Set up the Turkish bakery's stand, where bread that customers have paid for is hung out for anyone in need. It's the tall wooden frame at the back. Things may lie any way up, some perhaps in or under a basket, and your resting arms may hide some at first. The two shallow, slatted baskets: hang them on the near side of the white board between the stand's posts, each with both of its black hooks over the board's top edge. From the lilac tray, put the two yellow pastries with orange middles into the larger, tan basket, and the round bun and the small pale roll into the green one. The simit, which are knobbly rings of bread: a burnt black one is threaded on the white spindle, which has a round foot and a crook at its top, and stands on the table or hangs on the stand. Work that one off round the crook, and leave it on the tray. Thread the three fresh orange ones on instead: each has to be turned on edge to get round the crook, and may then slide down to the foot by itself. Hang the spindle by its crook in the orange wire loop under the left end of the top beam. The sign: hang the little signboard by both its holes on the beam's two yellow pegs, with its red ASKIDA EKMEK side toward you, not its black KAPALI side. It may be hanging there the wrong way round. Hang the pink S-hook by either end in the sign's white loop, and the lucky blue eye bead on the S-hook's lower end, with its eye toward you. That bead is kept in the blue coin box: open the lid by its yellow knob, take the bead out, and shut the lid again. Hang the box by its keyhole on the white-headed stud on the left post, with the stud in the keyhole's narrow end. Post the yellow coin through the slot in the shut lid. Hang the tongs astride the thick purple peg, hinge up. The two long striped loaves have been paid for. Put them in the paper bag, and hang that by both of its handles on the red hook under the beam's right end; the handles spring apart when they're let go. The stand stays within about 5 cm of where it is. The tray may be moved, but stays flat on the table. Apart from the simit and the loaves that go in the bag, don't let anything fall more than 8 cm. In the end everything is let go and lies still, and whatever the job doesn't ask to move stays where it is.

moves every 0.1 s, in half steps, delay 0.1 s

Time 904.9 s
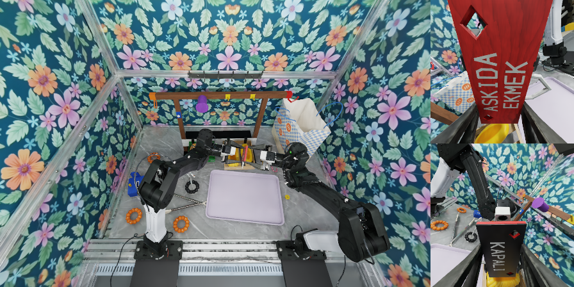C552 R533654352402498520518448583060 L535666359598505483483550415060

L499496498
L499496498
L500496500
L499496498
L499496498
L499496498
L500496500
L500496500
L500496500
L499496498
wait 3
R499500498500500500516
R499500498500500500516
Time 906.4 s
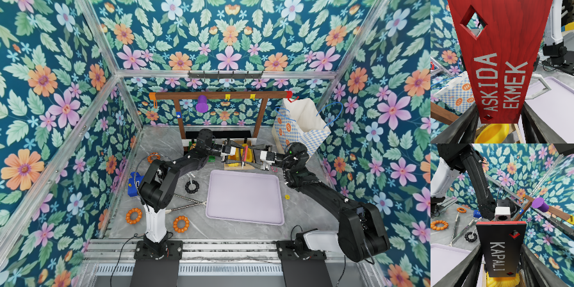C552 R533654352402498520518448583062 L535666359598505483483551415060

R500500500500500500510
hold
hold
hold
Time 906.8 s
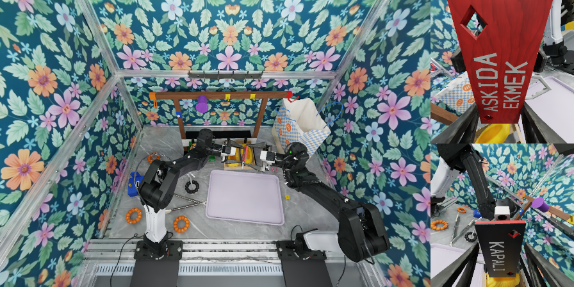C552 R533654352402498520518448583075 L535666359598505483483552416060

R525500494
R548500491
R558502486
R540498479
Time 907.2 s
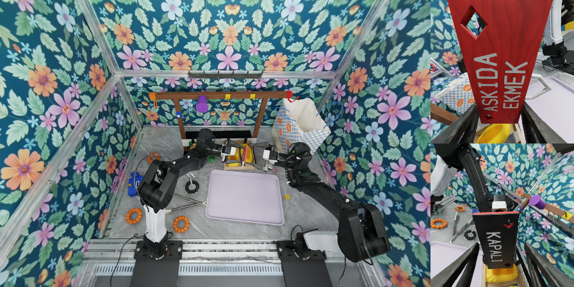C552 R538654354403499523520448583075 L535666359598505483483552416060

R529496472502494499500
R526494475503494501500
R529496478
R525498480
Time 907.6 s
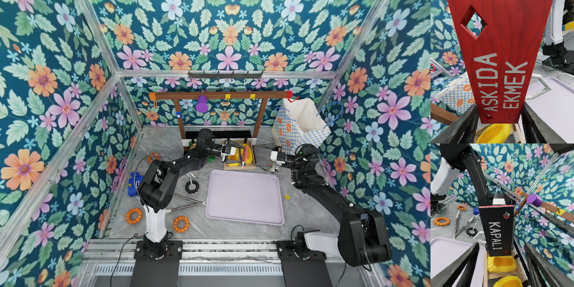C552 R543654352403499523520449583075 L535666359598505483483552416060

R519498479502494499500
R517496480504494499500
R517496480504494499500
R517498482
